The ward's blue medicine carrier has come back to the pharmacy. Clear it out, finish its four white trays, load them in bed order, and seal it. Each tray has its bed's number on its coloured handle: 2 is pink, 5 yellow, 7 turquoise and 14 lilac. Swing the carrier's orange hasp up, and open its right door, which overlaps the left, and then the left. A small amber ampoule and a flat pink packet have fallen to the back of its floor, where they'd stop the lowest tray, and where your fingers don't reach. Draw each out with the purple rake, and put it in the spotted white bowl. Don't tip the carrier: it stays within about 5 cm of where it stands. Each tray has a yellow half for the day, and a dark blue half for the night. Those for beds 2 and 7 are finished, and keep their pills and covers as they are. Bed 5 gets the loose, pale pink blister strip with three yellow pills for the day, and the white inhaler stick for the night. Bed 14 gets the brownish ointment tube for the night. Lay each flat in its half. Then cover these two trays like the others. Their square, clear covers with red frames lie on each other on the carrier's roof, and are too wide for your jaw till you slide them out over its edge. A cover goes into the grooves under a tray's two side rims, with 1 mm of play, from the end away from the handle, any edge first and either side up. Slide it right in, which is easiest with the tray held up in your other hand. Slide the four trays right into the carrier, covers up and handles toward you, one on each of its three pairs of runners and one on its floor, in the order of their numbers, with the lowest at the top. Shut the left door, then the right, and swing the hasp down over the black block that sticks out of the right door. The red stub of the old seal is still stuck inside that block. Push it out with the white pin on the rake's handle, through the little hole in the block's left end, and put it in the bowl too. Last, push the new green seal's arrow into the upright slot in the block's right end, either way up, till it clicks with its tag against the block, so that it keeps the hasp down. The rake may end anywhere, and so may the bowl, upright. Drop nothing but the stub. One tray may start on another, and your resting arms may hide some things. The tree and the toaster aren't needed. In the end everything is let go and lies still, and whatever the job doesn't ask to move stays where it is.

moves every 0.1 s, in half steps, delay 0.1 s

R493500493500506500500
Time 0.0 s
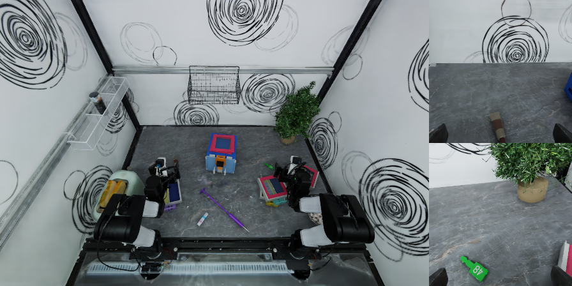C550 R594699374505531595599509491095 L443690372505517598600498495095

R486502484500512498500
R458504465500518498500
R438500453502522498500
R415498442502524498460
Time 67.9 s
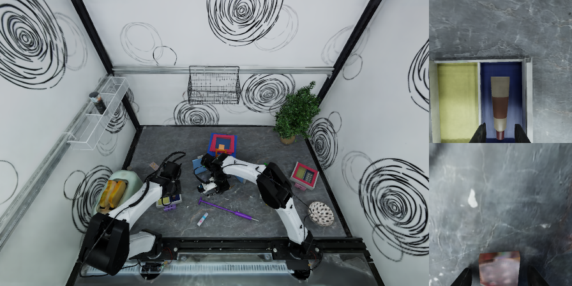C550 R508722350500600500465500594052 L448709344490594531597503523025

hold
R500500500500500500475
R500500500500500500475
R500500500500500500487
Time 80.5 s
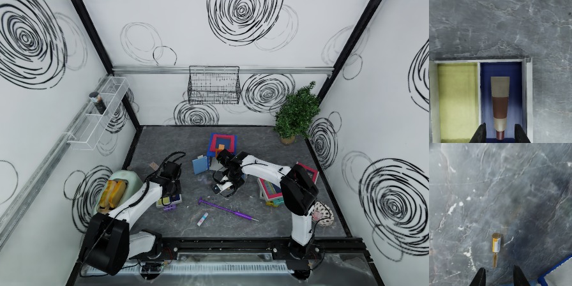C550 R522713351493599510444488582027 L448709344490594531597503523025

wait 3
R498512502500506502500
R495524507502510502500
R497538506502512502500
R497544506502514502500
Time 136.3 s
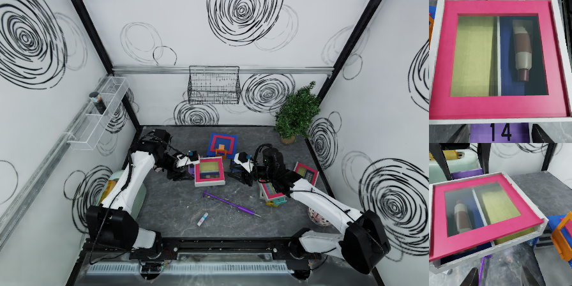C550 R518669345412539528531501595040 L477668344561579506508502400056

R588670429468522419500 L496502500
R594676424468524413500 L496502500
R594668428470524415500 L496502500
R591656435473522421500
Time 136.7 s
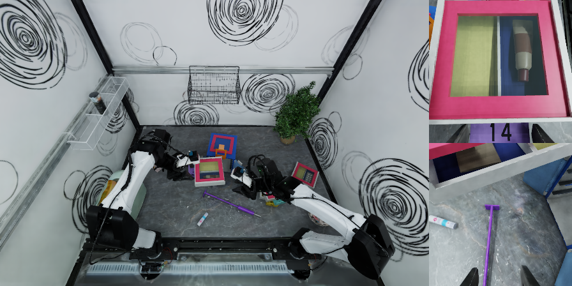C550 R524688334431568525536502593040 L477668344561579506508502400056

R579630450478520436500
R568612462482518448500
R559596475486516463500
R550586482489512473500
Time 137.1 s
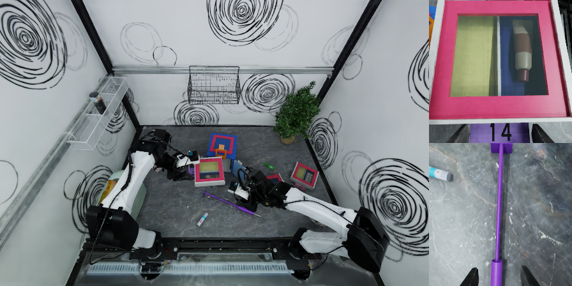C550 R529704326452586520538500593040 L477668344561579506508502400056

R545566491492512481500
R536542496496510486500
R530524500499510490500
R530522500499510492500
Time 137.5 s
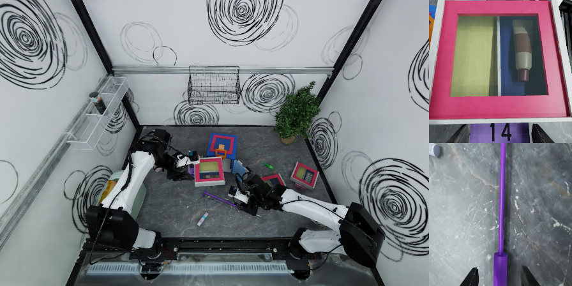C550 R531710324458589518539500592040 L477668344561579506508502400056

R532522498497510490500
R534524498497510490500
R530518498497508492500
R522512497497506494500
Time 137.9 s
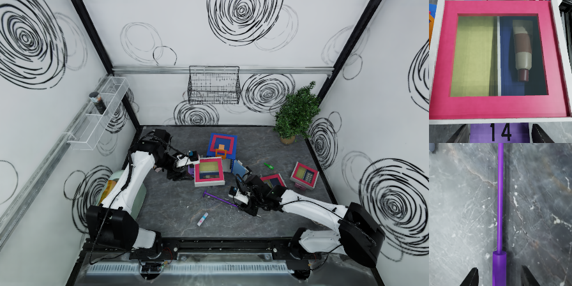C550 R532712324459590518540500592040 L476668344560580506508502400056

R514504500
R508500501
R504500500
hold
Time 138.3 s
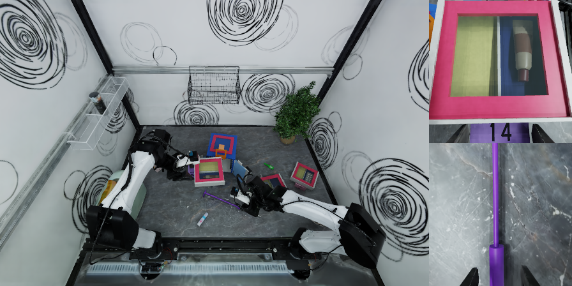C550 R534713324462591519542499591040 L476668344560580506508502400056

hold
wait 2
R492510503502498502500
R487520508505496505500
R487532506504494504500
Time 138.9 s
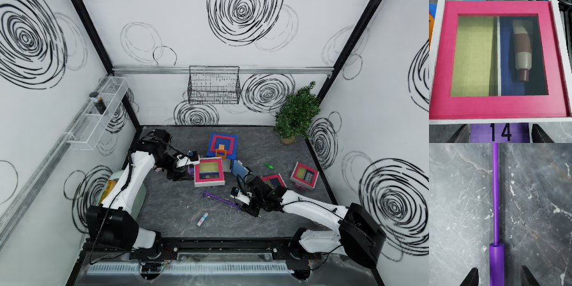C550 R535714324462591518543499590040 L476668344560580506508501400056

R487542506502494502500
R486536504
R488530501500496502500
R488516501
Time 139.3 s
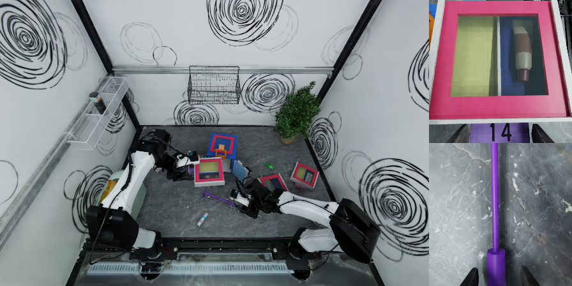C550 R535720324463591518543500590040 L476668344560580506508501400056

R488508503
R490504501
R492504499
R492506499
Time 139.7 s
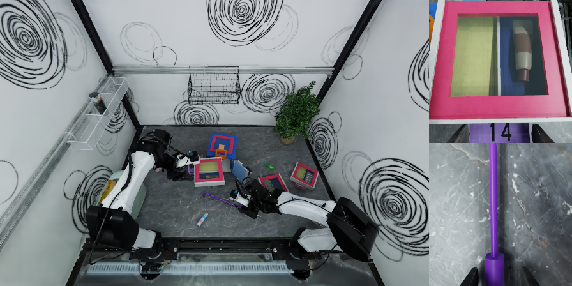C550 R534720324462591518543500590040 L476668344560580506508501400056

R494506499
R494504499
R496502496
R496500498
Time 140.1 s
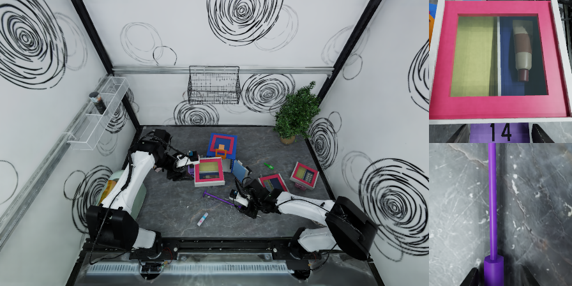C550 R534721324462591518542500591040 L476668344560580506508501400056

hold
hold
hold
hold
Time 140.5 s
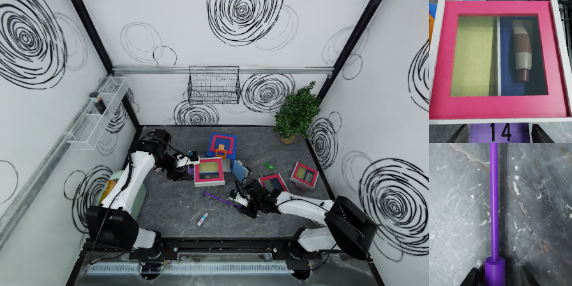C550 R534721324462591518542500591040 L476668344560580506508501400056

R500500500500498500461
R500500500500498500461
R500500500500500500483
R500500500500500498485
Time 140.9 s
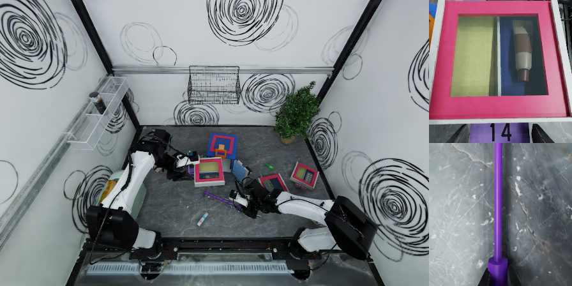C550 R534721324461591517541500591016 L476668344560580506508501400056

R502500500500500498485
R502500500500500498485
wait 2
R505486493498500496490
R511472489495498495490
R518458482495492495490
R522448479498484496490
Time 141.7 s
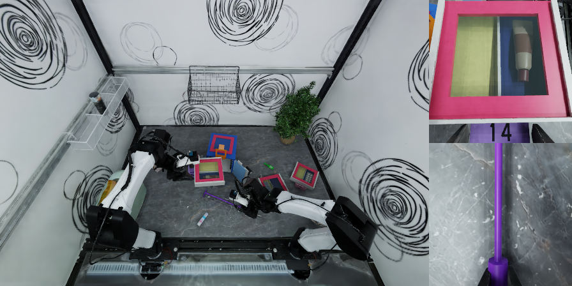C550 R534720323463592516540501591016 L476668344560580506508501400056

R534452464500470500490
R546460450500456502490
R560466447500456504490
R568472446500458504490
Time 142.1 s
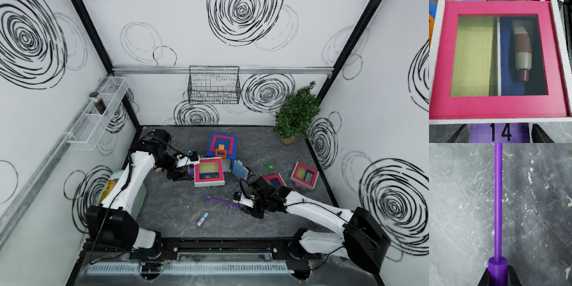C550 R539712319461591512528499596016 L476668344560580506508501400056

R564488444498460502490
R554498443496460500490
R534522450494466501490
R519540459494476501490
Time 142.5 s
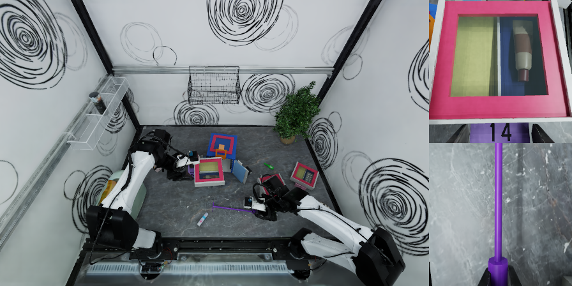C550 R549710314459591507512498599016 L476668344560580506508501400056

R509548473496484502490
R501544488498492504490
R494524501503496506490
R491508505503498508490
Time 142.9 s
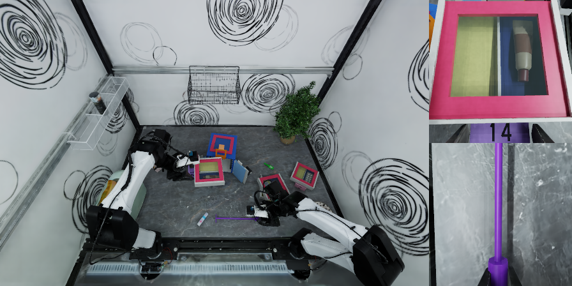C550 R552718309461592500504502600016 L476668344560580506508501400056

R491504505503500508490
R492510503501500506490
R496516498
R496518496
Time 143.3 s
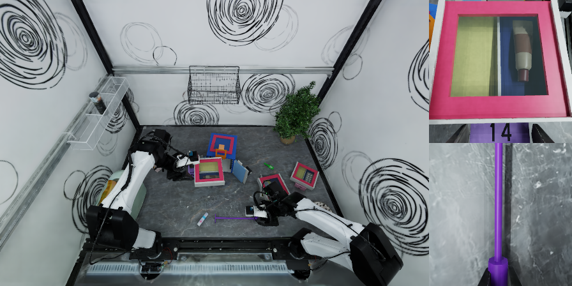C550 R551719310460592501503500600016 L476668344560580506508501400056

R496510498
R500508498
R502504496
R502504496
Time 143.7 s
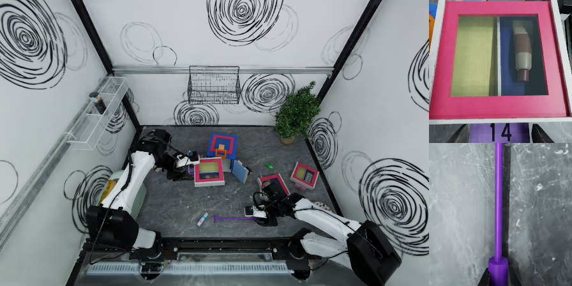C550 R550720311459591501503500600016 L476668344560580506508501400056

R503504494
R504504496
R504504496
R504502496
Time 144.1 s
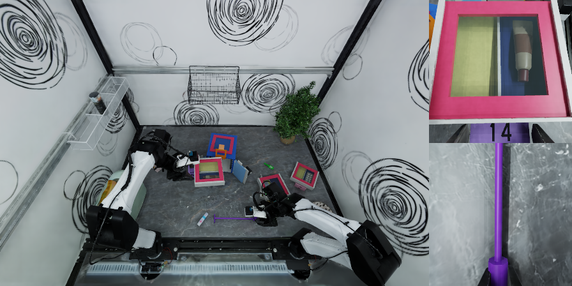C550 R550721311458591501503500600016 L476668344560580506508501400056

R504502496
hold
hold
hold
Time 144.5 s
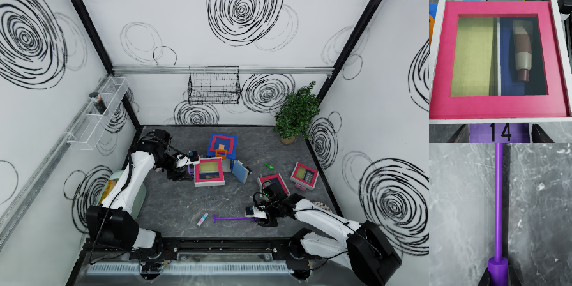C550 R550721310458591501503500600016 L476668344560580506508501400056

hold
R500500500500500500523 L504500500500486498490
R500500500500500500523 L508498499500470496490
R500500500500500500519 L516498482499448494490
L523494469501432494490
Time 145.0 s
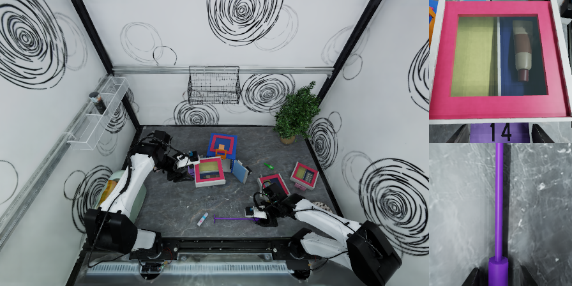C550 R550721310458591501503500600037 L477668342560579509516500401056

L528494460503420490490
L526490467506410485490
L529504489508408481490
L529514509512408478490
